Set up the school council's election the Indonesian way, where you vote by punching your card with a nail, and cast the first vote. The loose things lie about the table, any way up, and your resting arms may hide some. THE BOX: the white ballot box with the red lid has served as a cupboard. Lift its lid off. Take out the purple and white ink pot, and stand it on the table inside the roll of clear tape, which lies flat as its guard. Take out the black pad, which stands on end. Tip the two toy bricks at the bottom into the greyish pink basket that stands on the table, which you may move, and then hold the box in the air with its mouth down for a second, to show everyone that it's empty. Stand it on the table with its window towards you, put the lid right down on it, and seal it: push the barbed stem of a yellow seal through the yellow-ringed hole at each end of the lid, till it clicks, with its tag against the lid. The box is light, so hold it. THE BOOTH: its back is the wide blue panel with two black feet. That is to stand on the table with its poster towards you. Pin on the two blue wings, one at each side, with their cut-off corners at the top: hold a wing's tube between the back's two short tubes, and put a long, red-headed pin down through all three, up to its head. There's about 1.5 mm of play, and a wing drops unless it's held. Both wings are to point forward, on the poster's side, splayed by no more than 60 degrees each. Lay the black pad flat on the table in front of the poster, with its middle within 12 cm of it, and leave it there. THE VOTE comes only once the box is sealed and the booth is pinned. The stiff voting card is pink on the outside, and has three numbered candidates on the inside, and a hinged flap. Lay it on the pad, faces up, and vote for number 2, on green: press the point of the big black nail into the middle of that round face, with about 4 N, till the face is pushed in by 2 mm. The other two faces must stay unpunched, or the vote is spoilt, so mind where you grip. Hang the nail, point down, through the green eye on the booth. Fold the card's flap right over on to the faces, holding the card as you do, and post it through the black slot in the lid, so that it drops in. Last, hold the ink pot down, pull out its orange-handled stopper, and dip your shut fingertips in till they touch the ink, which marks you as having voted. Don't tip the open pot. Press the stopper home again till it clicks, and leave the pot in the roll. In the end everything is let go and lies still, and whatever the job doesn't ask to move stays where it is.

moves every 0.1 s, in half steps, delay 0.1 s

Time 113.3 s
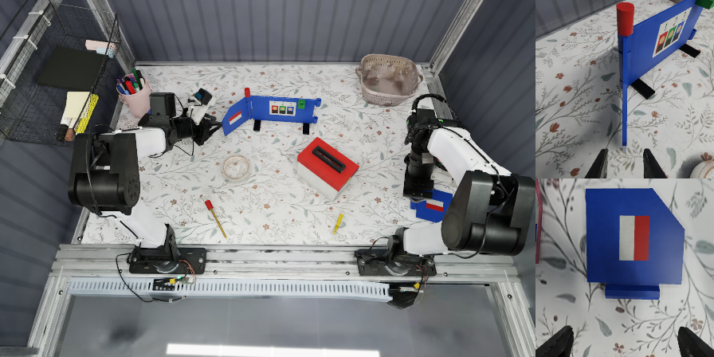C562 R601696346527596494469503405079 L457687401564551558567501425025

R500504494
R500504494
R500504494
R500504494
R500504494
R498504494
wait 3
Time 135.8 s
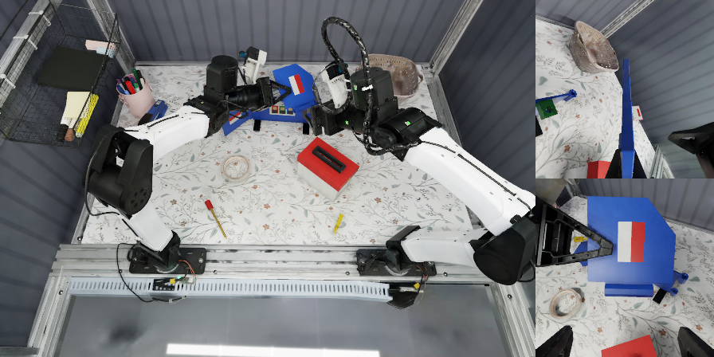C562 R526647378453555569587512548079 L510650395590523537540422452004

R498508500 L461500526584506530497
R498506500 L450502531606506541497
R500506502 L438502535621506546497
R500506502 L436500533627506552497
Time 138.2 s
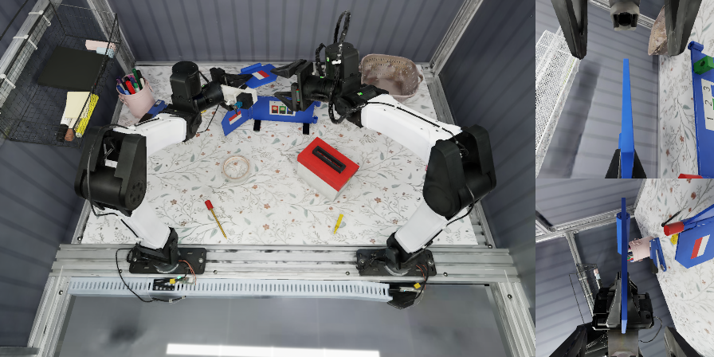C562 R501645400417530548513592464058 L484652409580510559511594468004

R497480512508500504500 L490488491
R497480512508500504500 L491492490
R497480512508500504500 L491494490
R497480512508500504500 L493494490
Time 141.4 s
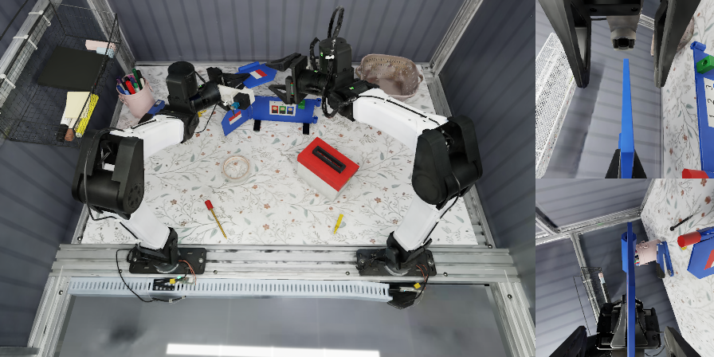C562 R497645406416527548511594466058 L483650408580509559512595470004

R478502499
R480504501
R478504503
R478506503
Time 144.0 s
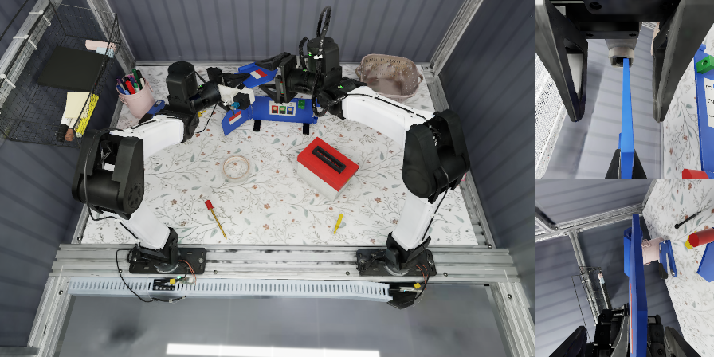C562 R491646408416526547511594467058 L483650408580509559512595470004

R500502498500500500460
R500502500500500500461 L500500500500500500533
R500502500500500500481 L500500500500500500533
R500500500500500500495 L500502500500500500522
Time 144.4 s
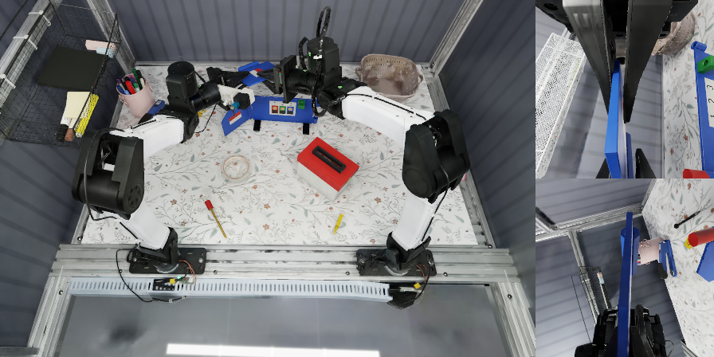C562 R491646408416526547511594467004 L483650408580508559512595471024

hold
hold
hold
L488502491
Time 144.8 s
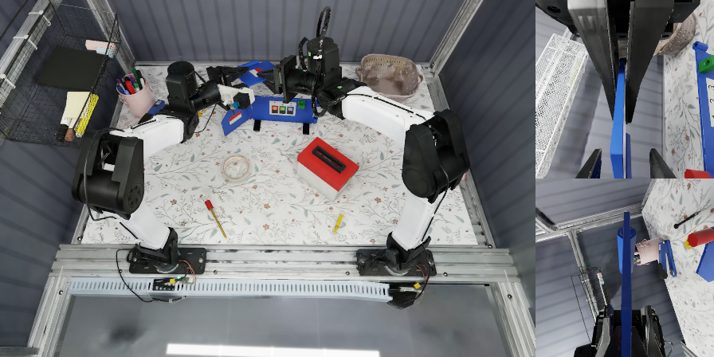C562 R491646408416526547511594467004 L483649408580508559512595471035

L475502481
L465498472
L464496470
L470498471
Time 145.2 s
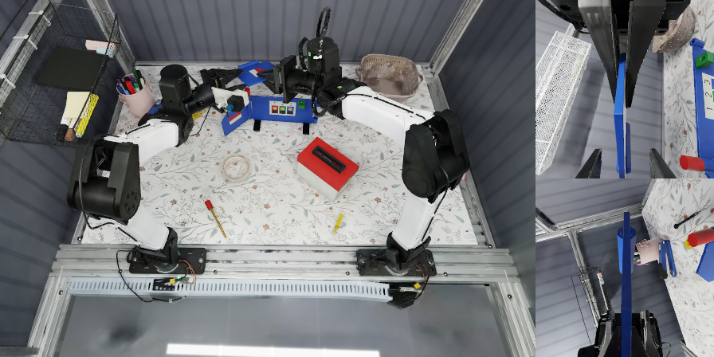C562 R491646408416526547511594467004 L478649406579507560513595472035

L477506477
L483510481494504502500
L487514485492504502500
L489514485492502502500
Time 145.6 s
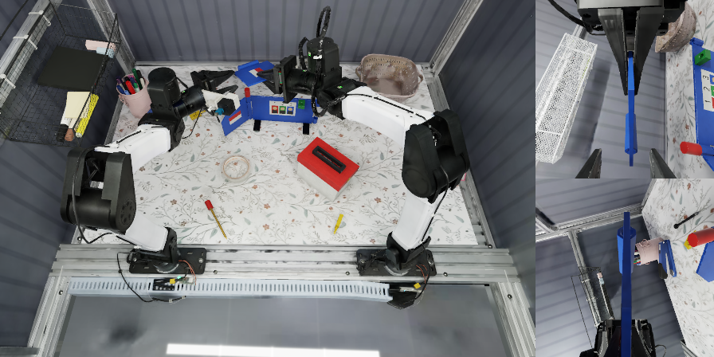C562 R491646408416526547511594467004 L474647402580506560513596474035

L489514485492502502500
L487516487492502502500
L487514489492502502500
L491516490492502502500
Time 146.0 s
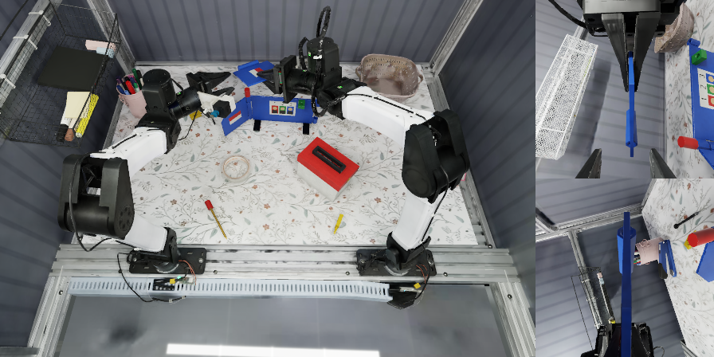C562 R491646408416526547511594467004 L472646400580506560513596474035

L498518492492502502500
L502518496492502502500
L502518498492502500500
L502518500492500500500
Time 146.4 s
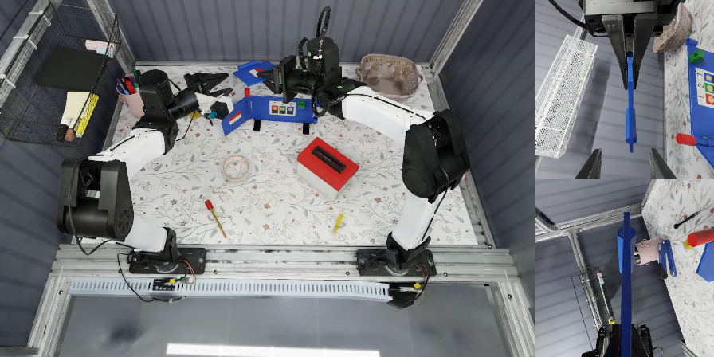C562 R491646408416526547511594467004 L471646400580506560512596474035

L502516500492500500500
L502516500492500500500
L500514500492500500500
L500514500492500500500
L502514500492500500500
L502514500492500500500
L502514500492500500500
L500514500492500500500
L500514500492500500500
L502512500494500500500
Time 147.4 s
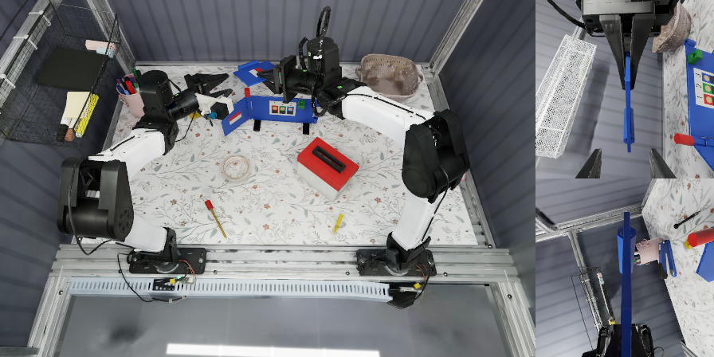C562 R491646408416526547511594467004 L471647399580507560512596473035

L502512500
L502512500
L502512500
L502510500
L500510502
L500508502
L500508502
L502508502
L502508500
L502510502
L500510502
R514488501506498496497 L494514504486494497500
R526476503513498489497 L488518507476488493500
R569462508534496468497 L471530512453474482500
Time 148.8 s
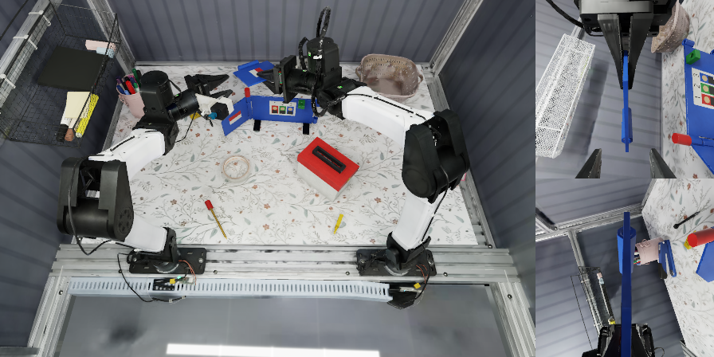C562 R491646408416527547512594467004 L471647399580508560512595471035

R607446511554492451497 L455540516433460473500
R647446516571488436497 L437552515418444466500
R661456516580484426497 L427564514408434461500
R661480506582476416497 L418574506406426457500
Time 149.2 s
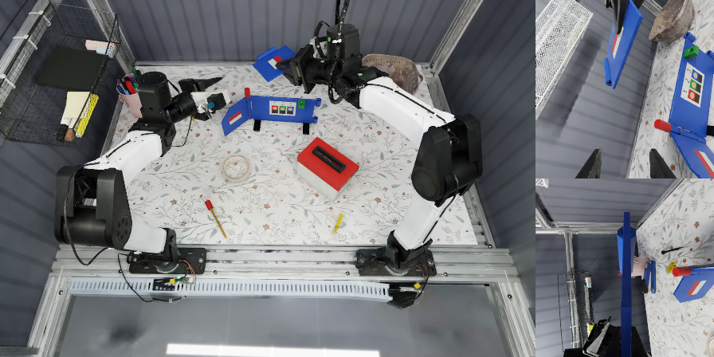C562 R507641412422533553533594490004 L465651400570517569529582451035

R656502496577470408497 L412582499406422455500
R645518485569464408497 L407588487409416453500
R637522475565460411497 L403588475412412454500
R613540474558460421497 L400586461418406454500
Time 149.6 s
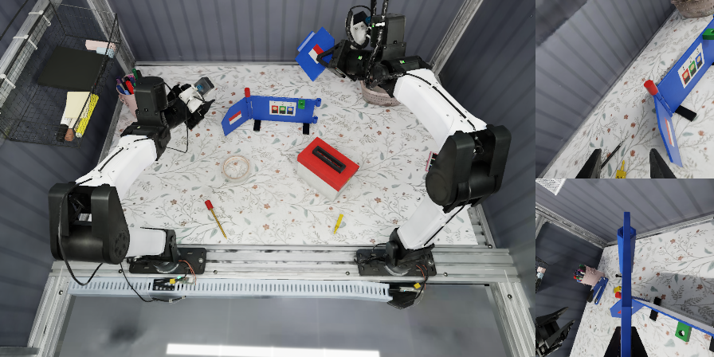C562 R533641415433543561568569525004 L454659399549536580563549439035

R595560479551462431497 L395582453424402458500
R569600488537468446497 L397576443432402461500
R552630499526472457497 L399574435438402465500
R536646502520478469497 L417562440453418474500
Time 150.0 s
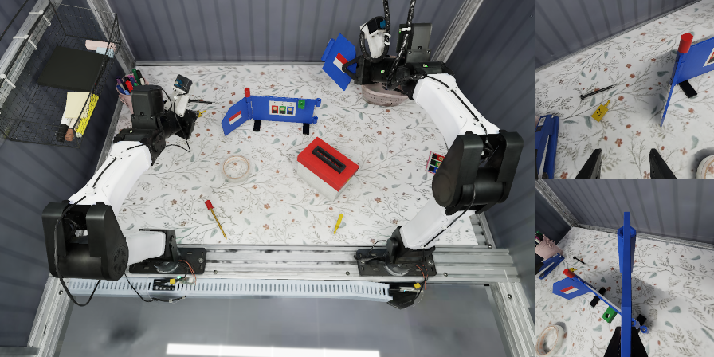C562 R549651414440549563580536548004 L441667393522557579592515463035

R528656505519482479497 L433550449463434482500
R525666489517484483497 L456536466475456489500
R525662479517486487497 L469524482484472495500
R511620475516488491497 L481514489492484498500
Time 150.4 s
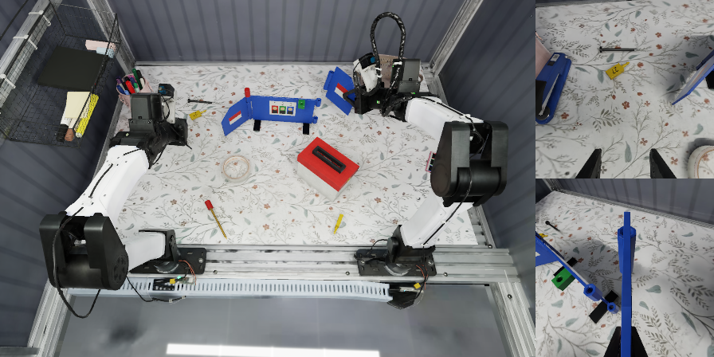C562 R554677412443554561580523555004 L434673386507568573599502489035

R499580476516490497497 L486508495494490500500
R483538481514492503497 L488506497496492502500
R477524479508494508497 L490504499496492502500
R475520479502496508497 L490502499498494502500
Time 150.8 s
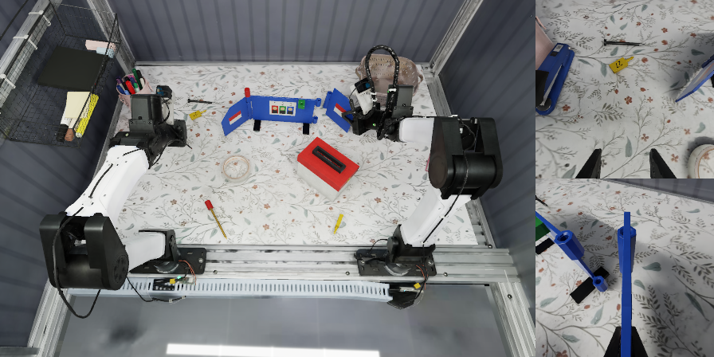C562 R555691409443553563580517558004 L433674385505570571600500492035

R475522477496496508497 L490502499498494502500
R483520479494496508497 L498506492490494499500
R491518482492498508497 L503510486482494493500
R495520482492498506497 L516512465463490484500
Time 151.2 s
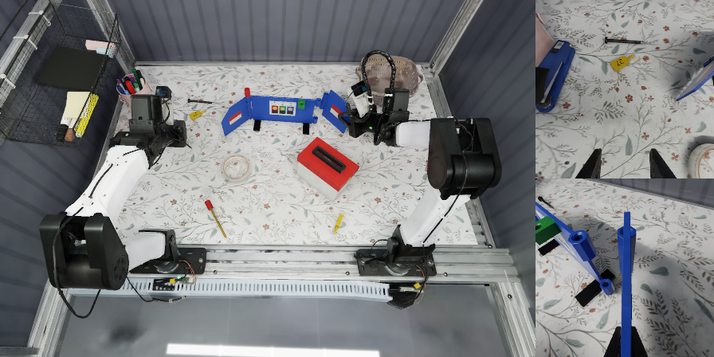C562 R552691408442550564579515560004 L433675384505571570600500493035

R495520482490498507497 L527512451447488477500
R495522480490498507497 L538514424430482472500
R495522480490498507497 L547524395416478470500
R495522480488498507497 L550546377406472473500
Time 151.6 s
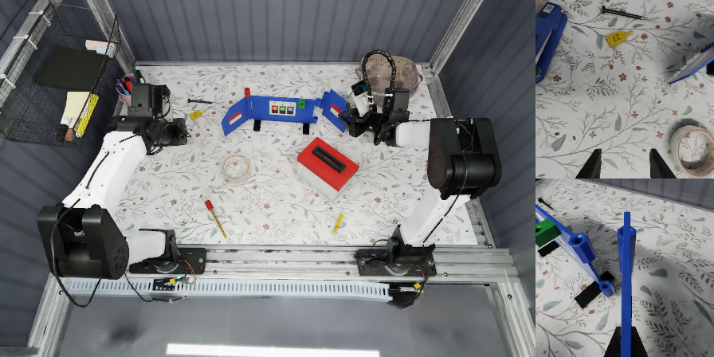C562 R552691408442550564579515560004 L435674380508584554599489502035

R495522480488498507497 L549562371401468475500
R495522480488498507497 L549586371399466479500
R495524480488498507497 L550596375399464483500
R495524480488498507497 L546590379405462491500
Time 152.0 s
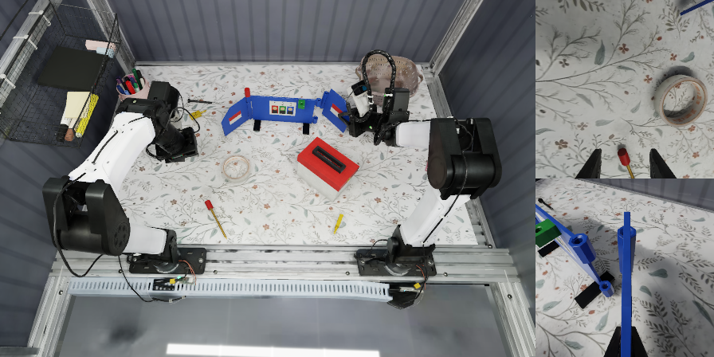C562 R552691408441550564579515560004 L443683365515598515596482521035

R495522480490498507497 L540588380410462499500
R495522482490498505497 L527564396426468504500
R497520484490498505497 L518542415442474507500
R497518486492498504497 L509518443462482506500
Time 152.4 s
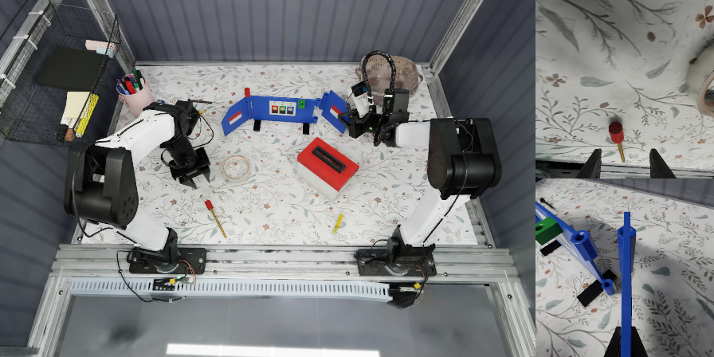C562 R552691408441550563578516560004 L449696353518596480591491541035

R497518486492500504497 L504506458472490505500
R497518486492500504497 L500502466478494505500
R497518486492500504497 L498502468480498505500
R497518486492498504497 L498502468480498505500
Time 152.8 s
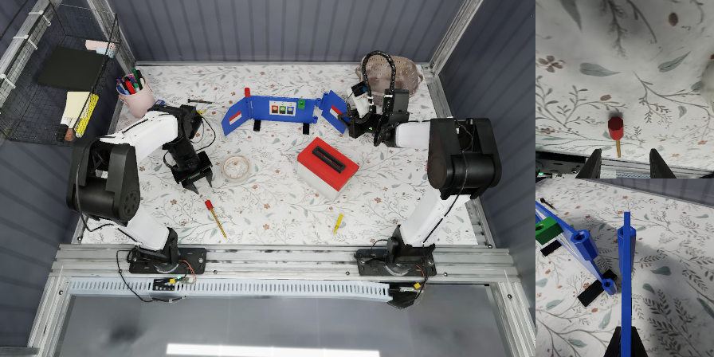C562 R552691407441550563578517560004 L450697350519595476588494547035

R497518486492498502497 L498502468480500505500
R497514488494498502497 L498502468480500505500
R497514490494498502497 L498502468480500505500
R497514490494498502497 L498502470482500505500
R497514490494498502497 L498502470482500505500
R497514490494498502497 L498502470482500505500
R497514490494498502497 L498502470482500505500
R497512490 L498502470482500505500
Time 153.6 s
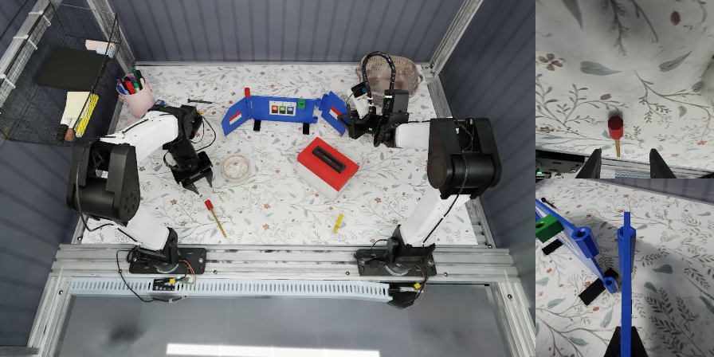C562 R551692407440550563578518560004 L450697350519595475588495547035

R500510492 L497502472484500503500
R500506496 L497500476486500503500
R502504498 L497502478486500503500
R502504498 L497502478486500503500
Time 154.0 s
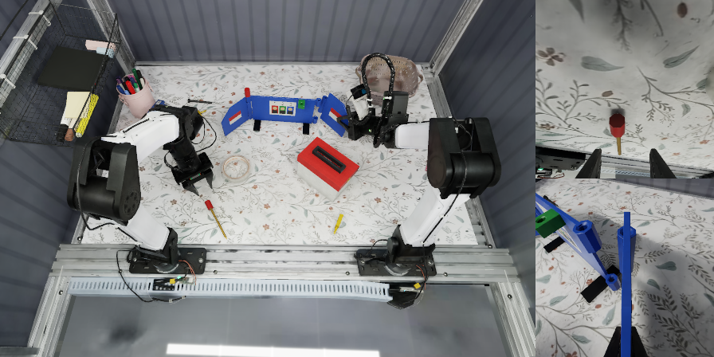C562 R551693406439550562577519560004 L450697349519595473588496547035

R502502498 L497502478486500503500
R502504498 L497500478486500503500
R502502498 L497500478488500503500
R502502498 L497500480488500503500
R502502498 L497500480488500503500
R502504498 L497500480488500503500
R502504498 L497500480488500503500
R502502498 L497500480488500503500
R502502498 L497500482490500503500
R502504498 L497500488492500502500
R502502498 L498500492
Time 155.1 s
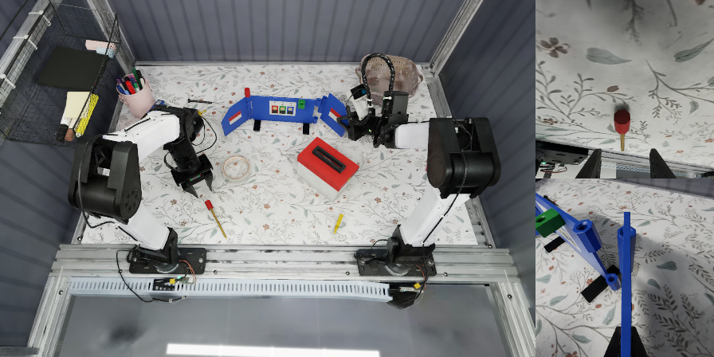C562 R551693406439550562577519560004 L450697347518594470588499548035

R502502498 L500500496
hold
R502504498
R502502498
R500504494 L502510494
R496504492 L506520492
R491506486 L509538486
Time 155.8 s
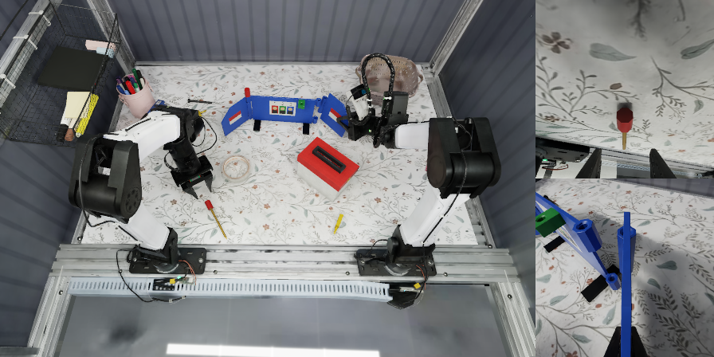C562 R551693406439551561577520560004 L450698346517593468588500548035

R487502485 L511546489
R485498487 L514546495
R490492495 L512540503508498498500
R492494496 L512534507508498498500
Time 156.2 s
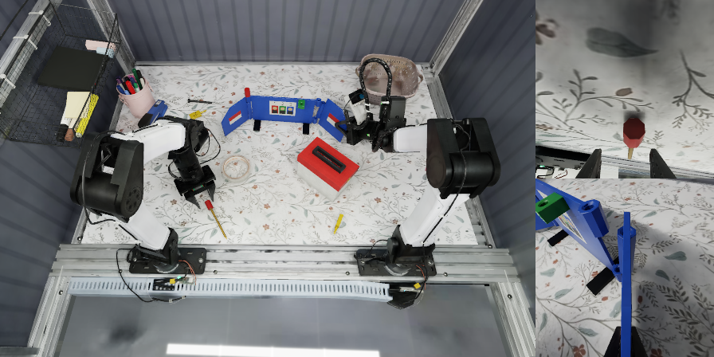C562 R550696403439552560577522560004 L451704342516592465588503547035

R496496498 L510528509508498498500
R496498498504504494497 L509522510508500498500
R496500498506504492497 L507518510508500498500
R494500496509504488497 L507514510506500498500
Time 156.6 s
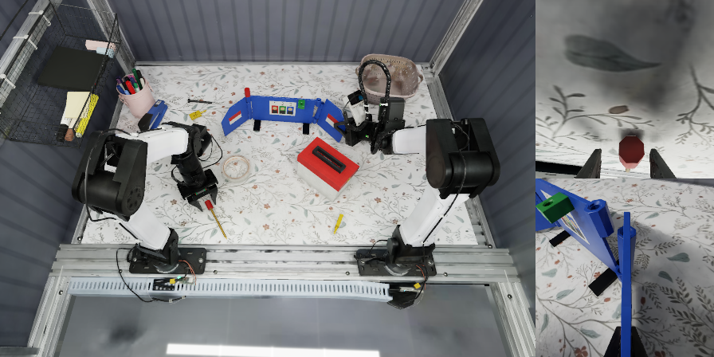C562 R549696403438551560577521561004 L452707341516593466588502547035

R494500494511504483497 L505510510
R492498492511502479497 L504506508
R492498492513502477497 L502504508
R496498492513502479497 L502504506
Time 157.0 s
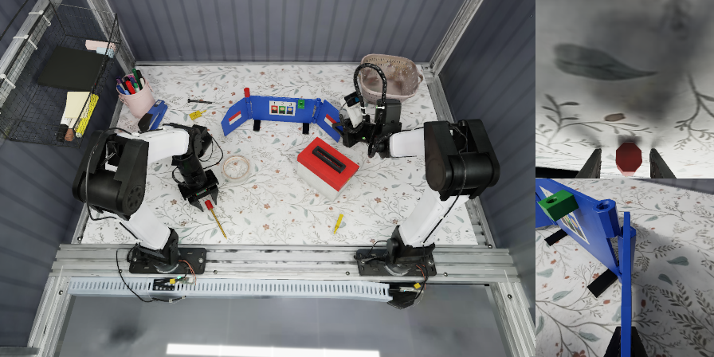C562 R547696403442551564578514561004 L452708342517593467588501547035

R496496492511502481497 L502504506
R498496492509500484497 L502504506
R498496492507500486497 L502504506
R498496494505500488497 L502504506
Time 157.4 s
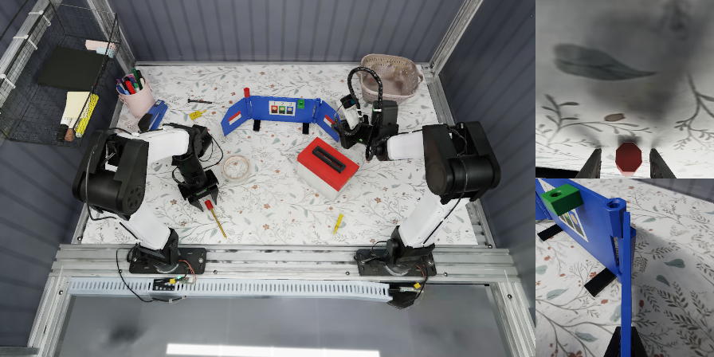C562 R547696402446551566579506560004 L452708342517593467588501547035

R498496494504500492497 L502504506
R500496494504500494497 L502502504
R500496494504500494497
R500496494504500494497
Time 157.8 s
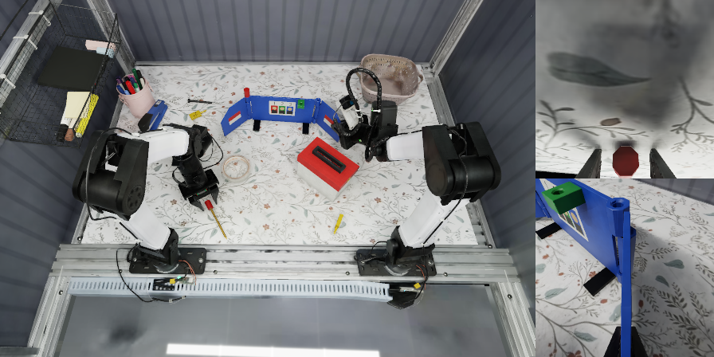C562 R547696402446551567580504561004 L452709342517593468588500547035

R500496496502500494497
R500496496502500494497
R500496496502500494497
R500496496502500494497
R500496496502500494497
R500496496502500494497
R500496496
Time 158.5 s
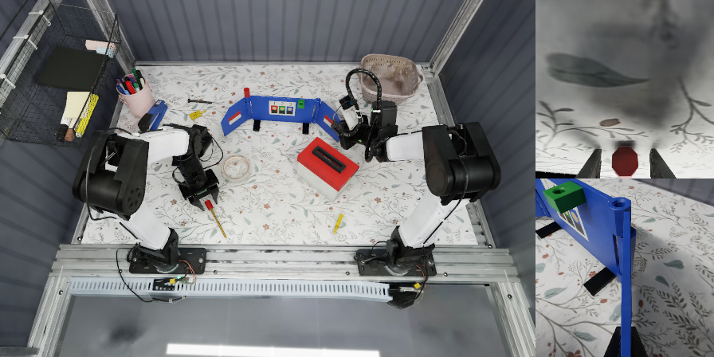C562 R547696402447552567579503561004 L452709342517593468588500547035

R502496496
R504498500
R504498502
R502498502
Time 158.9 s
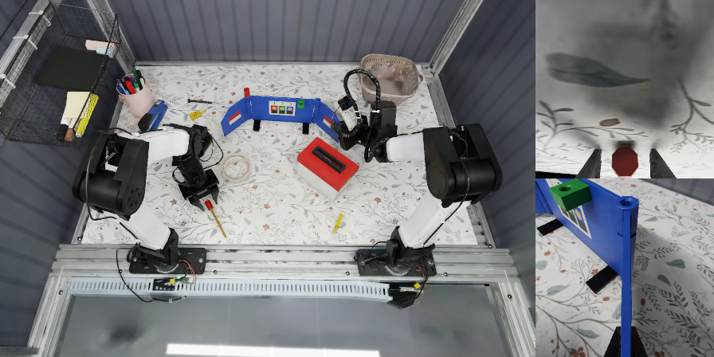C562 R546696401447552567579502561004 L452709342517593468588500547035

R502498502
R502498502
R502498502
R502498502
R502498502
R502498502
R502498502
R502498502
R502498504
R502498504 L500500500500500500464
L500500500500500500464
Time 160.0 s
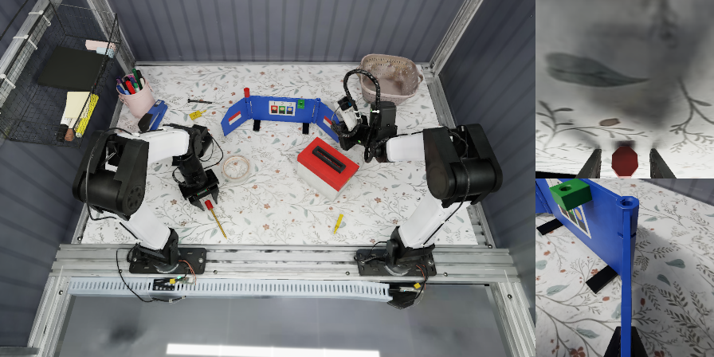C562 R546696401447553567579501561004 L452709342517593468588500547025

R502498504 L500488504502500500485
R502498504 L498476504502500500485
R502498504 L498446504502500500485
R502498504 L498420502
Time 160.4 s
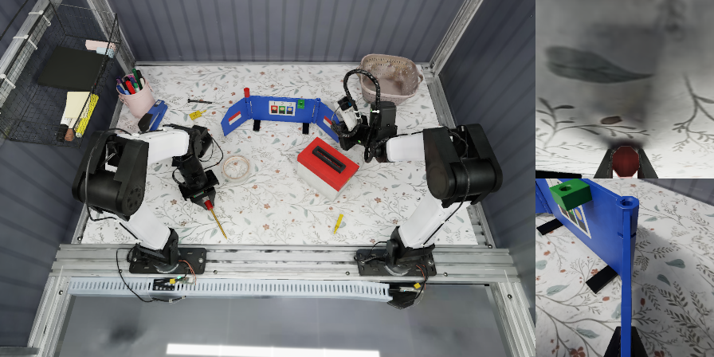C562 R546696401447553567579501561004 L452708342517593468588500547016

L498420502
L494436494
L491458486492500504490
L491468486492500504490
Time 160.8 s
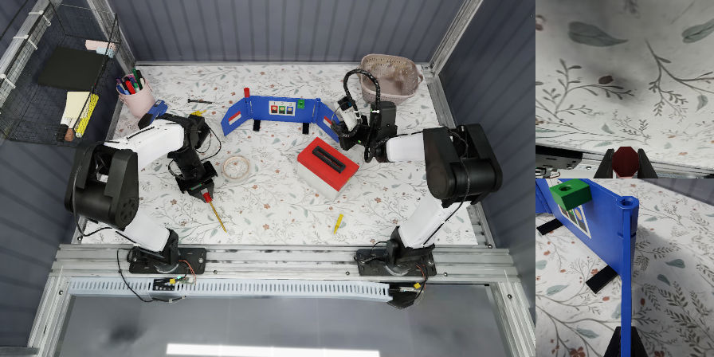C562 R546696401447553567579501561004 L453699343518594470588498547016

R498496502 L502466508502504500490
R496496504 L509462526508508498490
R498496504 L529440559522516495490
R498496504 L544424584530526490490
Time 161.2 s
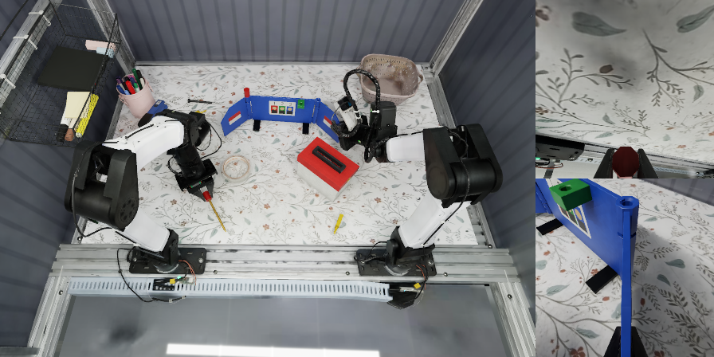C562 R546696401448553567579501561004 L454696345518594471589497546016

R498496504 L559408597538534490490
R498496504 L563406599540536490490
R498496504 L565400589540538492490
R498496504 L566396583542540492490
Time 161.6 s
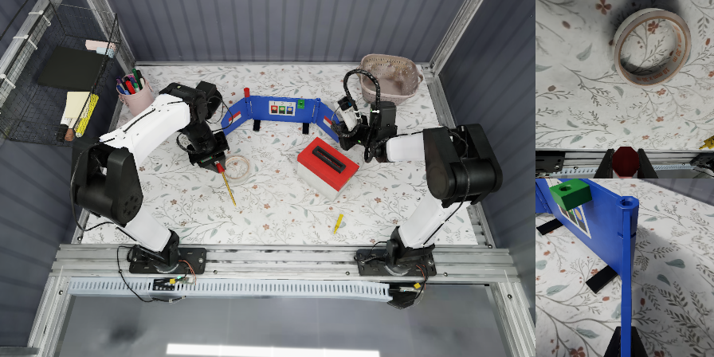C562 R546696401448553567579501561004 L465681360523597489593481530016

R498496504 L568390575544540492490
R498496504 L572386568544540492490
R498496504 L573384558546540492490
R498496504 L573382552548538490490
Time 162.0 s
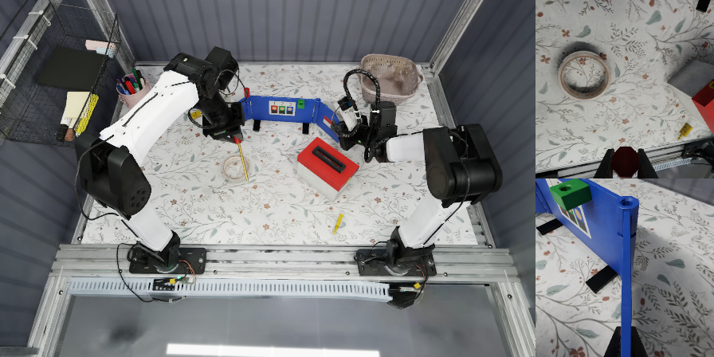C562 R546696401448553567579501561004 L478663371530595505595469505016

R498496502 L577394554552538489490
R496496502 L581402562556538489490
R496498502 L588424578558540489490
R496498500 L595436595561540487490
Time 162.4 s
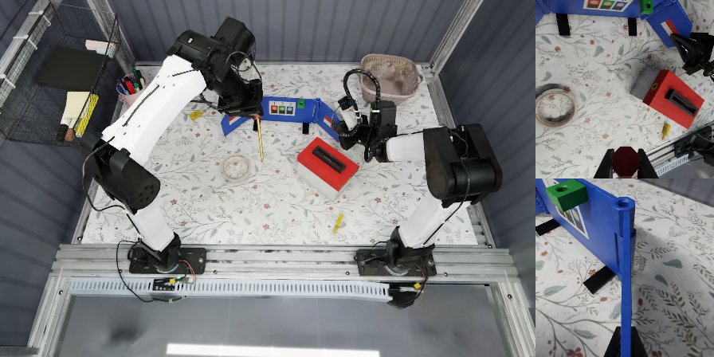C562 R547696402448553568580500560004 L492647377541589519590463479016

R496498500 L604454617569540482490
L615460632577542480490
L625460642587544478490
L636456645595544475490
